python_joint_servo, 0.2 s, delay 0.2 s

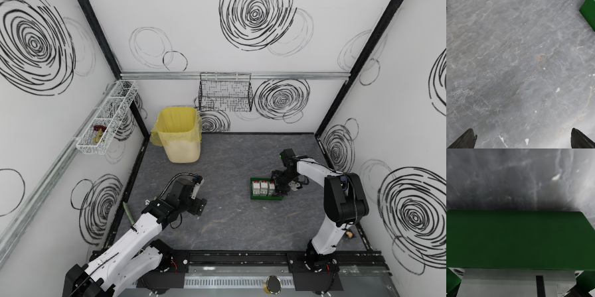R joints 10 104 67 -49 -19 104, 320 -192 46, 2 34 -94, -100 5 -1, 72. L joints -30 50 36 -37 -1 -2, 222 176 135, 55 -32 -77, -49 -87 1, 81. Camera -130 64 888, 65 0 -76, 0 -100 0
right.servo_j([0.170, 1.807, 1.172, -0.850, -0.340, 1.808])
right.gripper.move(0.072)
left.servo_j([-0.525, 0.876, 0.633, -0.643, -0.012, -0.027])
left.gripper.move(0.081)

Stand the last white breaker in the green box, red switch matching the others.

right.servo_j([0.170, 1.807, 1.172, -0.846, -0.340, 1.815])
right.gripper.move(0.037)
left.gripper.move(0.080)
